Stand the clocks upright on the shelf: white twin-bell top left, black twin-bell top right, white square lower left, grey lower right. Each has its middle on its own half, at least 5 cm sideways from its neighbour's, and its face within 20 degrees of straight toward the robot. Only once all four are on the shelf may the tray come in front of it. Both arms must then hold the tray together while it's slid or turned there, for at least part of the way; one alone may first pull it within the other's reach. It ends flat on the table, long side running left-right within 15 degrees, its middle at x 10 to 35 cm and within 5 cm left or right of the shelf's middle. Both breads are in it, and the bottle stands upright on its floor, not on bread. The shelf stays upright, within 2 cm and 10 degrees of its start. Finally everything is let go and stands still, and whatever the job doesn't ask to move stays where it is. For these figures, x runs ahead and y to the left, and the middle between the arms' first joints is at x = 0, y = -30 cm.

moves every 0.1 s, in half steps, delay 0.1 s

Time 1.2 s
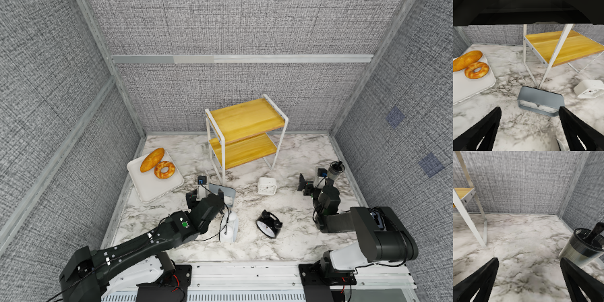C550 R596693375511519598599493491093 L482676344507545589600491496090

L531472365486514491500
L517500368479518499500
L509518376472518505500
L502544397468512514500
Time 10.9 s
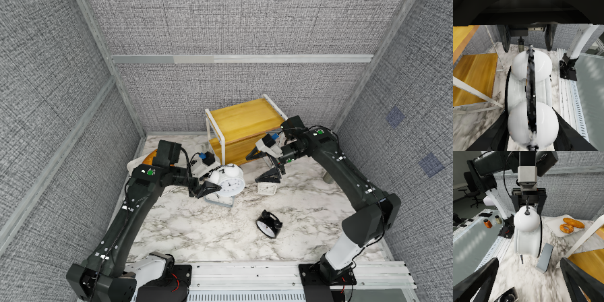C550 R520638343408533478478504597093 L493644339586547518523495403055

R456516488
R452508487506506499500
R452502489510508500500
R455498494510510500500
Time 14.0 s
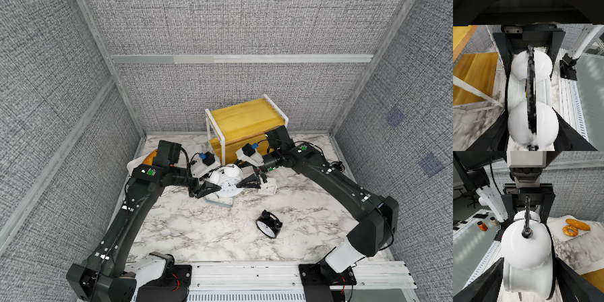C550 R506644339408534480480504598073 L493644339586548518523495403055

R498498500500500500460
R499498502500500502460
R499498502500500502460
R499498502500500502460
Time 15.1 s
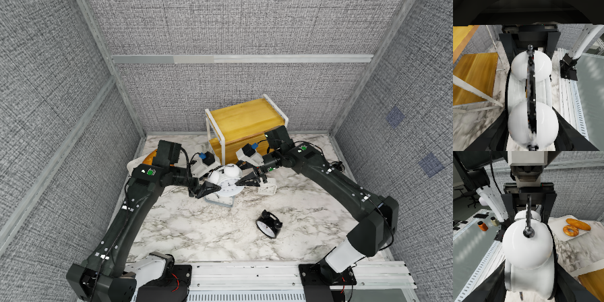C550 R506644339408534479480505598056 L493644339586548518523495403069

R500494498 L499506496
R501492498 L499510496
R501492498 L499510496
R501492496502498501460 L497510495
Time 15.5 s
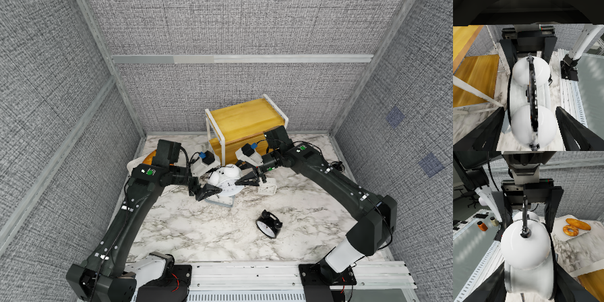C550 R505644339408534479480505598055 L493643339586547519523497403081

R501490496502498501460 L493510496494498501500
R501488496502500501460 L475500492494492501500
R501486498 L456490490494486501500
R509464512502504508490 L439478486494480501500
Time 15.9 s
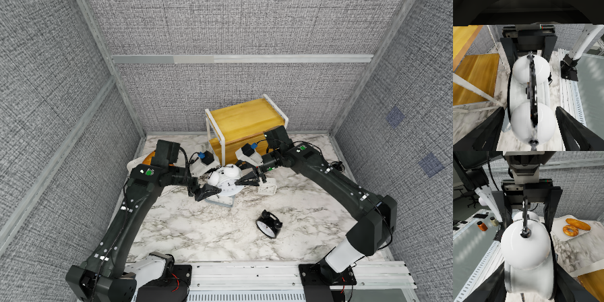C550 R505644339408534479480505598055 L491643339586547520525495403081

R515442527501510512490 L432466482496480501500
R524400548501514520490 L448470480499486502500
R533362566503518530490 L466482479497494503500
R541340574507516535490 L506512476497512511500
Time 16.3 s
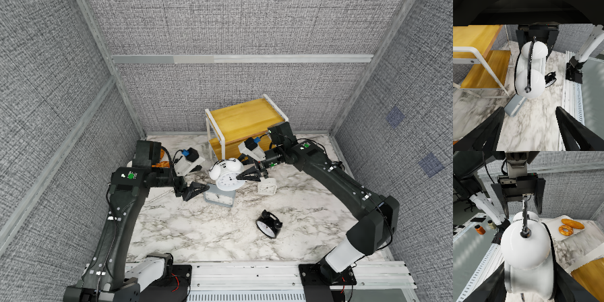C550 R508638344406531485486505599055 L481638338583547530536496407081

R543340574505512536490 L530530480496524519500
R544356580506508532490 L567560480499544529500
R546368588507506529490 L590586482501558539500
R543398603510506522490 L603606485506566540493
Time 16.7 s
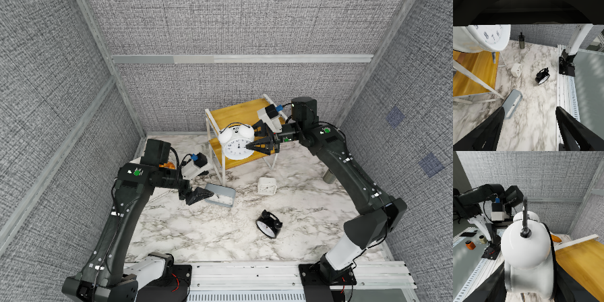C550 R515614358401513496495497600055 L489641334583553515520497402081

R542424615511508520490 L605614493509570537493
R521470629506514515490 L601614500516572533493
R501508638501518512490 L598614505522574532500
R473536628490520511490 L595614508525576527500
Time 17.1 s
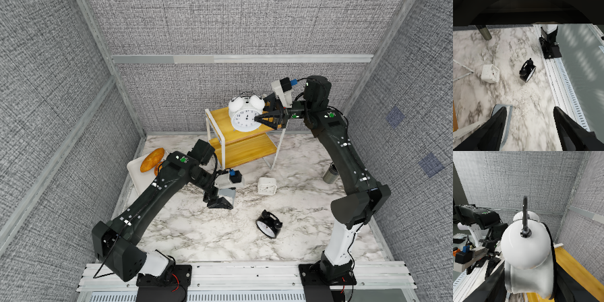C550 R521604377400503501501492600055 L508659330572567482481495402073

R460544615482522511490 L591614509525576525500
R462528581484520510490 L580618516518568516500
R467508551488518509490 L570620518511562512500
R478494530496514507490 L545602518505546505500
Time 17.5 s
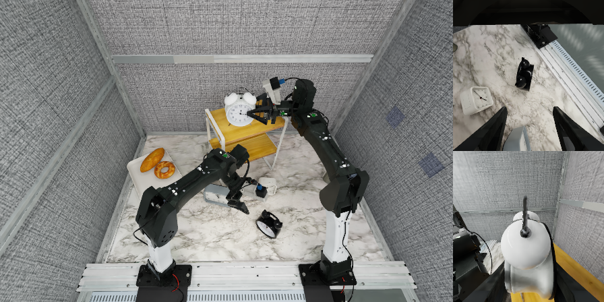C550 R517613392400501506506503600055 L527677332556575464446500416073

R487490522499512504490 L533578517502534500500
R493494522501512504490 L512544507500520500500
R494498524500514502490 L507520502500512500500
R495498524502514501490 L501510498498508500500
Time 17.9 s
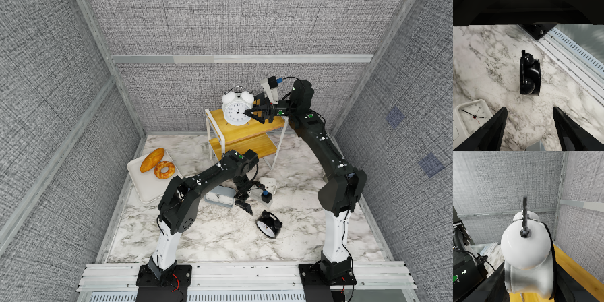C550 R515612392400499506505505600055 L532688335550576458433502425073

R494500524502514501490 L499510494497504503500
R495500522502512501490 L498514492495504503500
R496500515502508501490 L498514492495502503500
R498498509 L496514493495502503500
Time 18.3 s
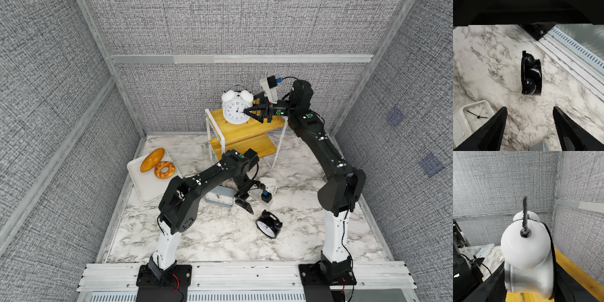C550 R515613394400499510510505599055 L533687335550576458432504427073

R500494502 L498514492495502503500
R501494498 L496512493495502503500
R501494496 L496508493495502503500
R501494496 L496502493
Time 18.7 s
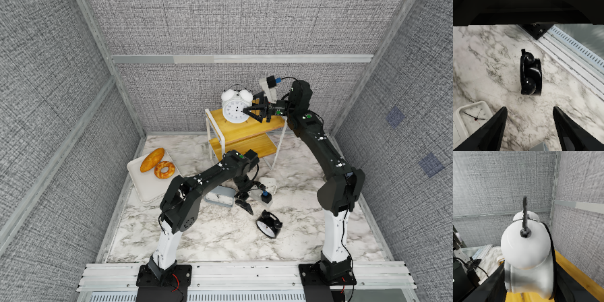C550 R515613396401498512512505599055 L533689335549576457432503427073

R501496496 L499500494
R501496496
R501496496
R499496496
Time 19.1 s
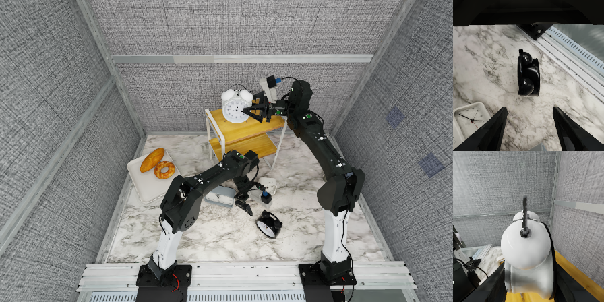C550 R515613396401498512512504599055 L532689334548575455431501427073

R499496496
R501496496
R501498498
R500498498
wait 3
R500504500
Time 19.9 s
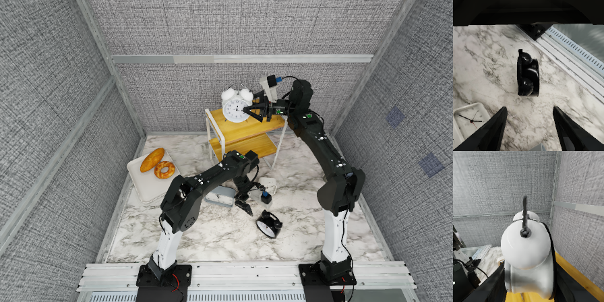C550 R515612395401498512512504599055 L533689334548575455431501428072

R500504500
R500508500 L507508496
R500510500 L514518490
R500520500 L528540479
R500528500 L536562469
R501534498 L537570466
R502524493 L539566474
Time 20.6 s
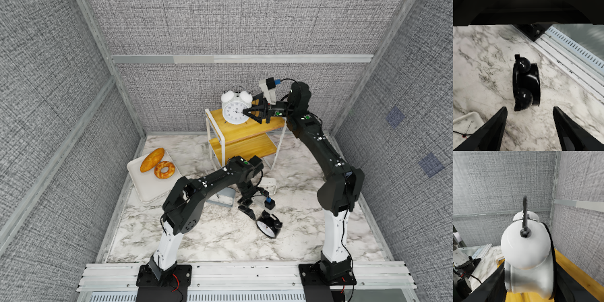C550 R514616397401499512512506599055 L536694329547575454429501429072

R503512489502500501490 L530546489501492498500
R504504485 L520532499501492498500
R505504486 L510518506501494498500
R503504489 L506512507
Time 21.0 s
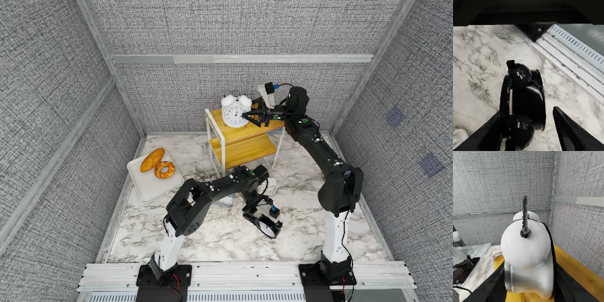C550 R514619397401498512511504599055 L541701326548575454430501429072

R504504491 L500512502500496500494
R504504491 L498512500499496502494
R504504491 L496512499
R504504491 L496512499
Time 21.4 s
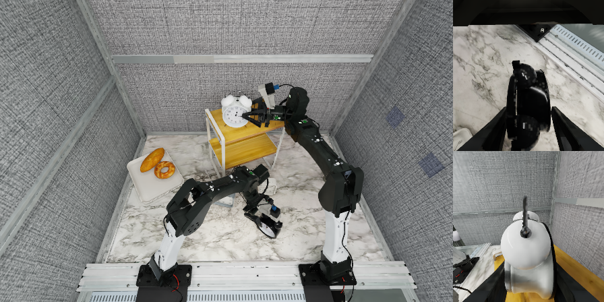C550 R514619397401498511511504599055 L542701327549575455431502428067

R502504493 L496510499
R501504496 L498506500
R501504498 L498504500500498500494
L498502500500500500494
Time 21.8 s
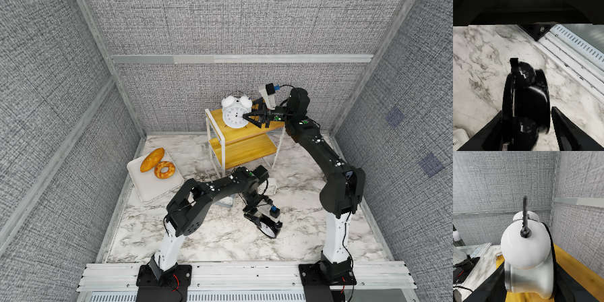C550 R515619396401498512511504599055 L541702326549575455431501427066

hold
L500496502
L500496502
hold
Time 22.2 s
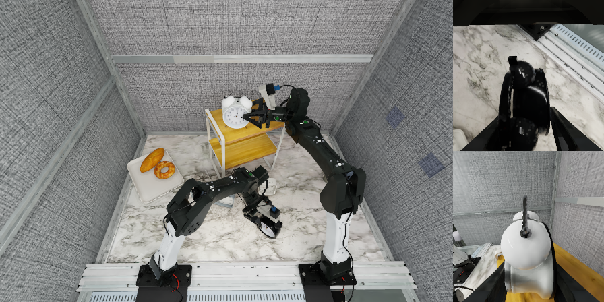C550 R515619395401498512511505599055 L541703326548575455431500427062

L500498502502500500494
L500496502502500500494
hold
hold
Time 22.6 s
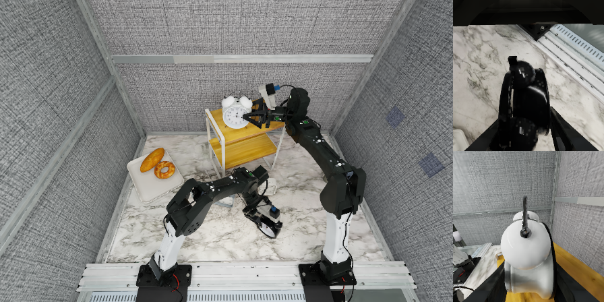C550 R515619395401498512511505599055 L541703326548575455431500427057

hold
hold
R500502502498500499539 L500498502502500500460
R500502502498500499539 L500498502502500500460
R500502502500500498531 L500498502502500500460
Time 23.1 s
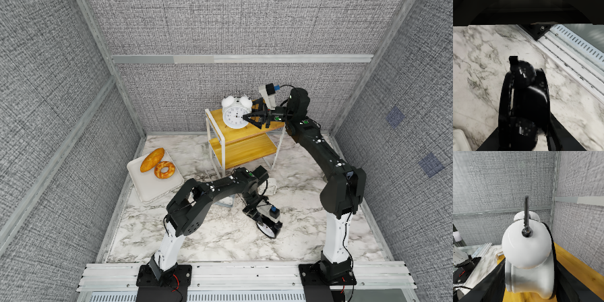C550 R515620395401499512511506599076 L541703326548575455431500427041

L500498502502500500460
R500494500 L500498502502500500460
R500492500
R500492502
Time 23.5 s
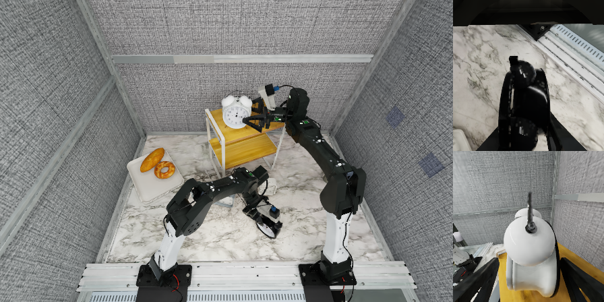C550 R515620395401500512512507599092 L541703326548575455431500427041

R500496502
hold
R503506503 L500496502
R509506502 L500496502
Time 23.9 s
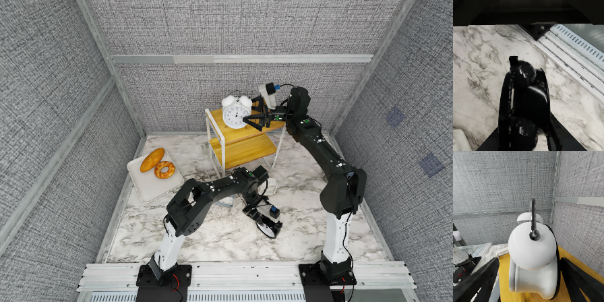C550 R515619395401499511511505599092 L541703326548575455431500427041

R527508502 L500478502
R545508499 L500458502502496501490
R572502491504500499500 L493416506502482508490
R590488482510500500500 L487376507501470512490
R600468455524502498500 L478338511496450509490
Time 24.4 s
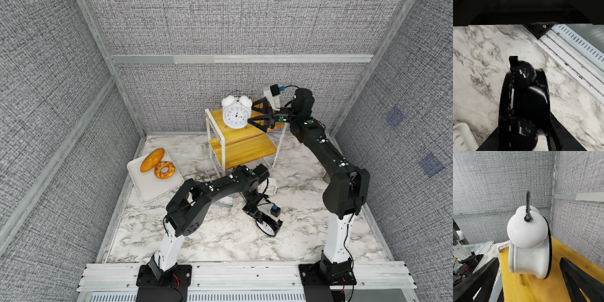C550 R521621395401500511511507599092 L540699328547578458434499425041

R601456434536502495500 L472318513491436506490
R601460406537510491491 L465322519486436491461
R601472389532516488491 L466330529484440477462
R593502373519522487490 L465342543482454459462
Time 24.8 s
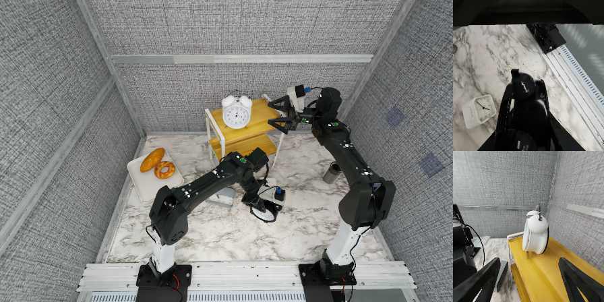C550 R539614386401500517517491598086 L537672330556578472456500410039

R581526369513524485494 L473342548481468441490
R563554368504524483492 L485362539482484436490
R551570370498522482495 L494378526485498438490
R534586370493518481500 L506414507489506453490
